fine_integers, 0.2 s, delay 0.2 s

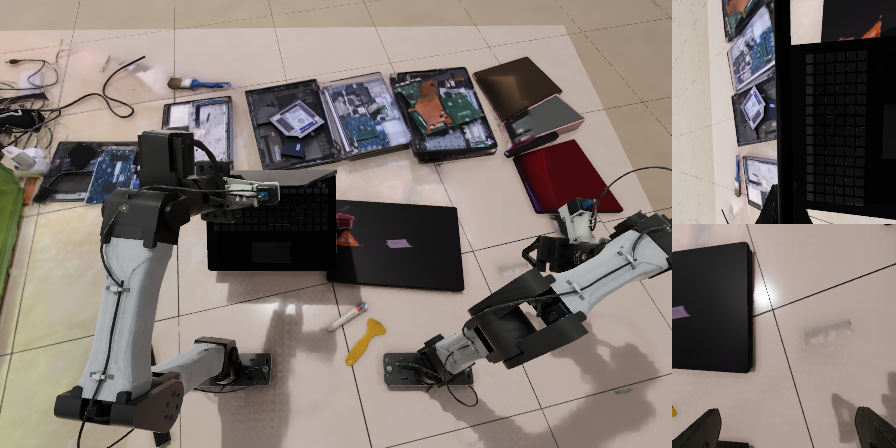R 198 -459 207, 42 16 -89, -7 -98 -21, 85. L 290 147 345, 63 -37 -69, -74 0 -67, 7. Camera -90 -26 904, 47 0 -88, 0 -100 -1
19790,-45939,20705,-28789,1702,-6198,8462,28951,14749,34544,-17479,20236,-10929,703

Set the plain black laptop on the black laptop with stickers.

19817,-45925,20720,-28784,1681,-6213,8499,28408,9047,33700,-18057,19779,-10207,0
